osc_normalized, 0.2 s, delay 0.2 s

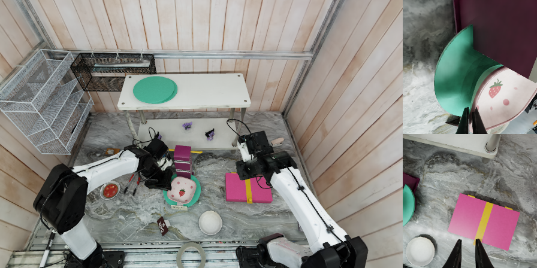R 270 -237 191, 44 10 -89, 24 -97 1, 17. L 251 58 79, -10 -40 -91, -14 -90 41, 3. Camera -118 -57 882, 63 -2 -78, -2 -100 1

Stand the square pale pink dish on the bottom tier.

[0.000, 0.000, 0.000, 0.000, 0.000, 0.000, 0.62, 0.003, 0.008, -0.006, 0.012, 0.010, 0.001, 0.57]
